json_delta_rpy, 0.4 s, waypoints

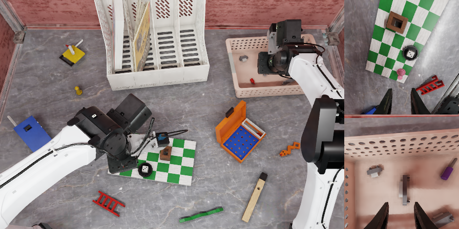R 558 -301 57, 50 1 -87, 1 -100 0, 38. L 225 117 120, 9 -6 -99, -97 -24 -7, 27. Camera 12 -6 847, 42 1 -91, 2 -100 -1

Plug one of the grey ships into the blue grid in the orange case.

{"right": {"position": {"x": 17.7, "y": -1.6, "z": -40.1}, "rotation": {"roll": 0.0, "pitch": 0.3, "yaw": -0.3}}, "left": {"position": {"x": 0.0, "y": 0.1, "z": 0.1}, "rotation": {"roll": 0.1, "pitch": 0.0, "yaw": -0.1}, "grip": 0.31}}
